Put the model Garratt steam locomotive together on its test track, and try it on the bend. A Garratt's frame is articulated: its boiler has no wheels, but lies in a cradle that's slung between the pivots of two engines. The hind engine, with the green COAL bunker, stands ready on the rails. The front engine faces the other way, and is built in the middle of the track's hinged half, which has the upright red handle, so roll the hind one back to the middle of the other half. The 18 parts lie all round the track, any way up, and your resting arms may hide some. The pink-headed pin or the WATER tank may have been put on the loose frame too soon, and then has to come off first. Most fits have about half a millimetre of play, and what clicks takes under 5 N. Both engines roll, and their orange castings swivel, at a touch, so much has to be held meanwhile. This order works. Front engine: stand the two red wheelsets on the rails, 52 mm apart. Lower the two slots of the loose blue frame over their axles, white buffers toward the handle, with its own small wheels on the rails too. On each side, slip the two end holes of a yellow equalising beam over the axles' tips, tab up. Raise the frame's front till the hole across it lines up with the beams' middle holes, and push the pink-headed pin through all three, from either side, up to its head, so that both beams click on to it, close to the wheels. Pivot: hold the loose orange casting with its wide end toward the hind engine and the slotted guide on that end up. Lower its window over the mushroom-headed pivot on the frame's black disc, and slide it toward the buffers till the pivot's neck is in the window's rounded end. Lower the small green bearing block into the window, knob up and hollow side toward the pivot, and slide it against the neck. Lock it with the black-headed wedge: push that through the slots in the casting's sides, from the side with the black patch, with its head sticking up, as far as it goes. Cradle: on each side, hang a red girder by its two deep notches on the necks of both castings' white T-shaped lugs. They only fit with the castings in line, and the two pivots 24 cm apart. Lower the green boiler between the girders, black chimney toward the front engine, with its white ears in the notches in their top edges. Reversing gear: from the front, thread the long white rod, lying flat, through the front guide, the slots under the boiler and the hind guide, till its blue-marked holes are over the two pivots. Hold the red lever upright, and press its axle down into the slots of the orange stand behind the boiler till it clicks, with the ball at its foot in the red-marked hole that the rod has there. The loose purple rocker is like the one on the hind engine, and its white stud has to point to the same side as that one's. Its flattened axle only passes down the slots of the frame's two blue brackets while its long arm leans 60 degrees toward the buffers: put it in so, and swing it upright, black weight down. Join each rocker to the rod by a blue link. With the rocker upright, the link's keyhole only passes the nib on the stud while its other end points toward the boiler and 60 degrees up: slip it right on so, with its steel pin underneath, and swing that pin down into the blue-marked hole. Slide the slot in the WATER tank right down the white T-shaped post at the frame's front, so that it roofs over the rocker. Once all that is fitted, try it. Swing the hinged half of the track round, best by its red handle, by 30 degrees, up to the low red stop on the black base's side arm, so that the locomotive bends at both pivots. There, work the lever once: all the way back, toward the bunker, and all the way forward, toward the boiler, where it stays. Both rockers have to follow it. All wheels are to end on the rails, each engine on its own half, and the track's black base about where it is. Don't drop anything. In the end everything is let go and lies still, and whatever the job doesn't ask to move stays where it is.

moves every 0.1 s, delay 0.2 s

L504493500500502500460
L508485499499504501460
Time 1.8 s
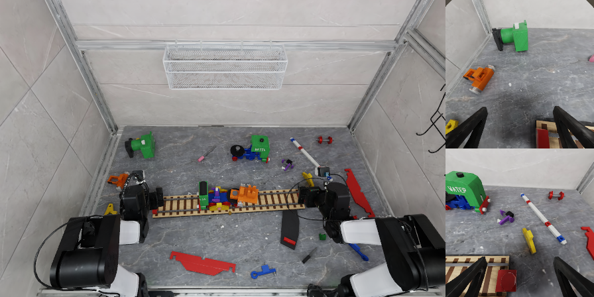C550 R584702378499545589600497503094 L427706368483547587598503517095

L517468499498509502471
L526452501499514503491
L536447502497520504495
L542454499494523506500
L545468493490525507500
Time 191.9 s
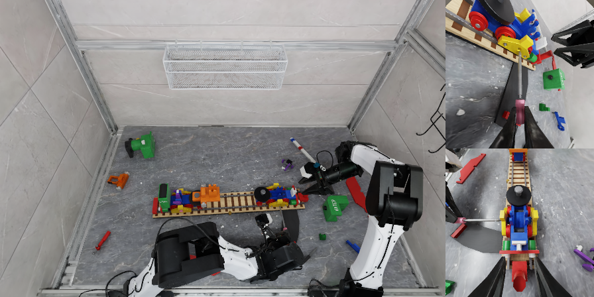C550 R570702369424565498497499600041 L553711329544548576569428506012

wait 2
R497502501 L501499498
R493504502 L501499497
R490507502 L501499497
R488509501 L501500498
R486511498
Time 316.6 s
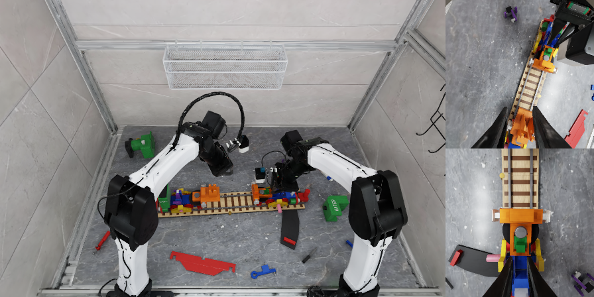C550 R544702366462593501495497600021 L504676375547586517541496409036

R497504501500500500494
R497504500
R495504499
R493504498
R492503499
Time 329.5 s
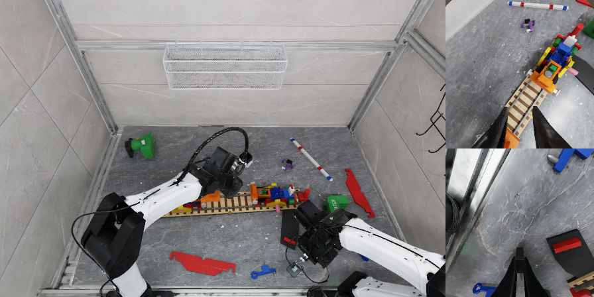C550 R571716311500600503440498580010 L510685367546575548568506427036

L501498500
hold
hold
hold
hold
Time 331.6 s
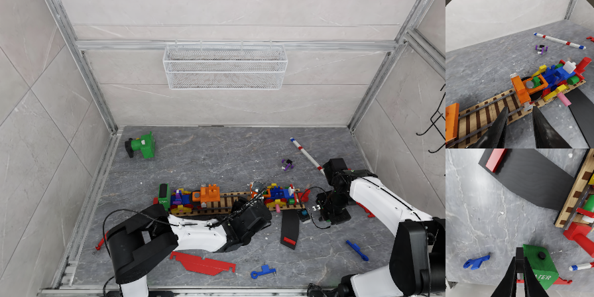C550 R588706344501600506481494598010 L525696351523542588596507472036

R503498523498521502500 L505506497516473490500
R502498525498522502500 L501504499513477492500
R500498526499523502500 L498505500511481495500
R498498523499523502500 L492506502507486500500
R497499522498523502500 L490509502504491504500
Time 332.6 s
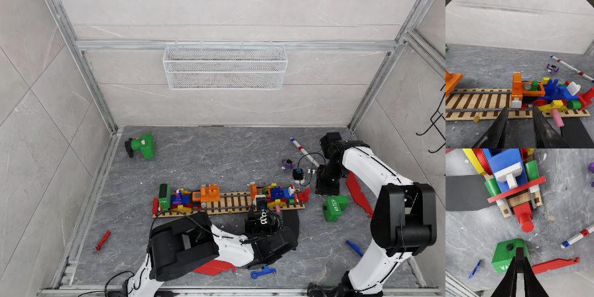C550 R587702366502600507532493594010 L530698348499522597600491503036

R486501519498523503500 L496507501500499505500
R484502519498523503500 L497503500500499503500
R483503518498524503500
R482504518498524503500
R481504517498524503500
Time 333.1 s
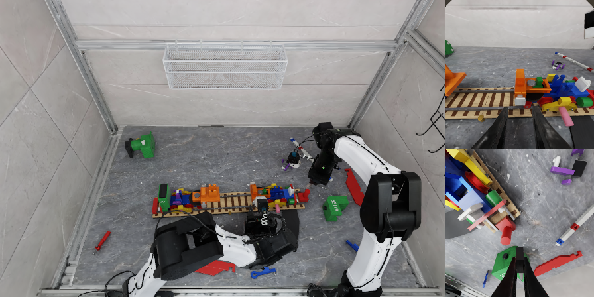C550 R583700376503600507557493582010 L528701348496522597600498505036

R480504517498524503500
R479504516498524503500
R477505516498524503500
R476505515498524503500
R476506513498522503500
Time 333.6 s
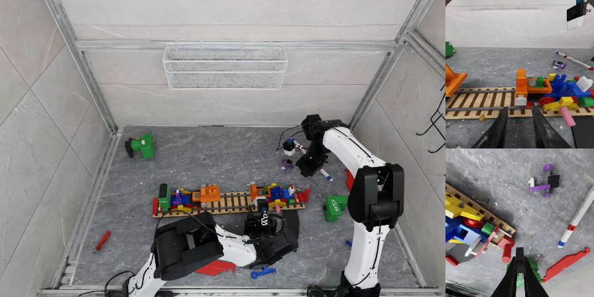C550 R576699384503600507577493564010 L528701348496522597600498505036

R477506510498521502500
R475507510498521502500
R473507511498522502500
R469508512499523502500
R467509511499524502500
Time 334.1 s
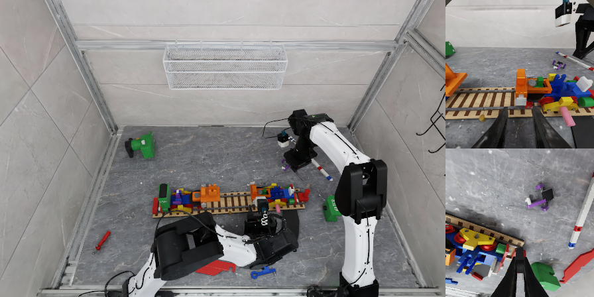C550 R567699390503600507590495543010 L528701348496522597600498505036

R463510507498524502500
R461511506498523502500
R473510502498518501500
R476511499498515501500
R479510497498512501500
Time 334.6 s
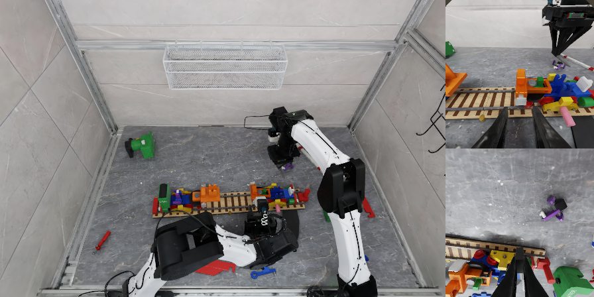C550 R552700394502600507598497520010 L528701348496522597600498505036

R478510499499511501500
R481511500499509501500
R482511497499507500500
R485510497499505500500
R488509498499505500500
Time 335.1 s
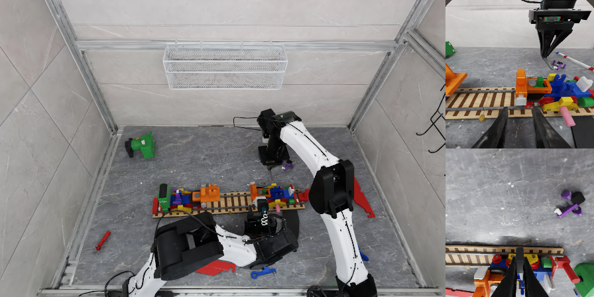C550 R545702392502600505600497508010 L528701348496522597600498505036

R490509498500504500500
R491509498500504500500
R493509499
R494510498
R496510497
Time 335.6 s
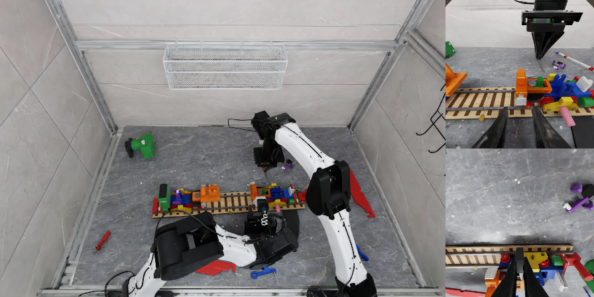C550 R541702390502600505600498504010 L528701348496522597600498505036

R497509498
R497504500
R497500503
R498500503
R498500502
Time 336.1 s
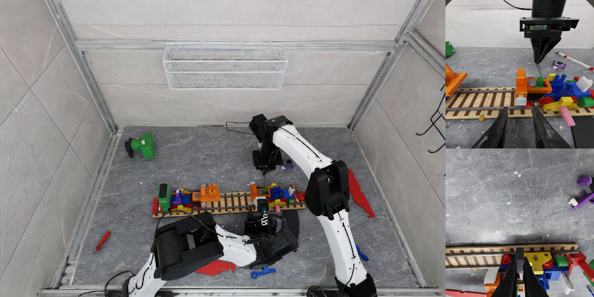C550 R541704389503600503600497503010 L528701348496522597600498505036

R498500502
R498498502
R498494503
R499493502
R500494501
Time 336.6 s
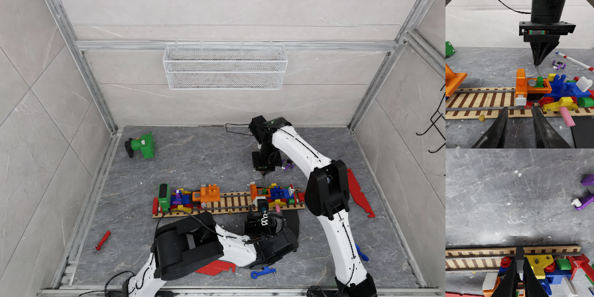C550 R540706389503600503600497503010 L528701348496522597600498505036

R500496500
hold
hold
hold
hold
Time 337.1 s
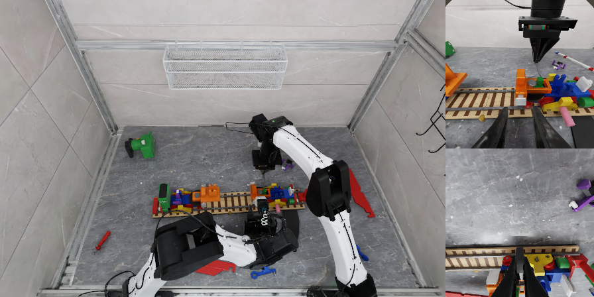C550 R540704390502600505600497503010 L528701348496522597600498505036

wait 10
R500502500 L502501504
R499503501501500500500 L503501508500501499500
R500504498500500500500 L503502512
R501504496 L502503514
L500504517
R499494503 L499505517
R498490505504500501500 L500504515
R498491505503500501500 L501503511
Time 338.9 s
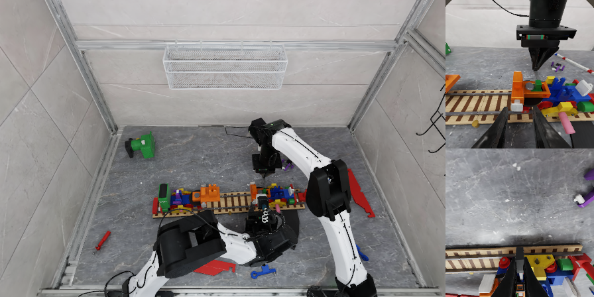C550 R541708387504600502600496503010 L529702352496522598600496505036

R498491505503500501500 L500502510
R498491504503500501500 L500502510
R498491504503500501500 L499502511
R498492504503500501500 L498503510
R498492504503500502500 L497503509500500501500
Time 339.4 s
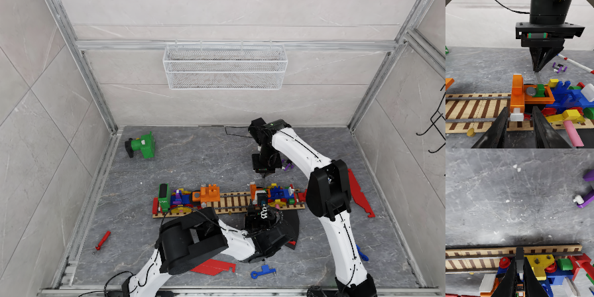C550 R541707387504600503600496503010 L529703355497522598600496504036

R499494503 L498502506
R499497503 L498502505
L498502504
R500503501 L498501503
R500503501 L498502503
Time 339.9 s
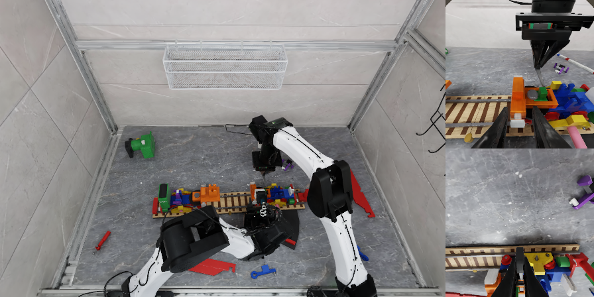C550 R540704388503600506600497503010 L529703357497521598600496504036

R500503500 L498502503
R500503499 L498502503
R500503499 L498502502
R500503499 L499502500
R500503498 L499502499
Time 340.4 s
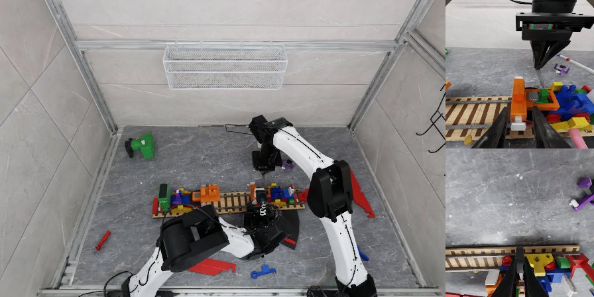C550 R540704389503600506600497503010 L529703358496521598600497504036

R500503498 L499502499
R500503498 L499502499
R500503498 L499502499
R500503499 L499502499
R501503499 L498501499
R501503499
R500503499
R500503499
R500503499
R500503499
